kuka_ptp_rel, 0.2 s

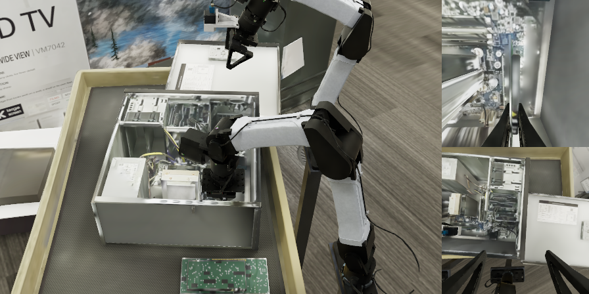R joints -13 77 98 -85 -5 -11, 271 -278 318, 46 -2 -89, -2 -100 1, 95. L joints -29 108 81 -60 10 65, 300 29 89, -4 -19 -98, -100 9 2, 13. Camera 348 843 1012, -3 -74 -68, -100 5 0

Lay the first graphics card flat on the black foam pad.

L: PTP_REL {A1 -0.32, A2 1.11, A3 3.64, A4 -3.34, A5 -0.42, A6 -0.60}
L: GRIP(0.0)
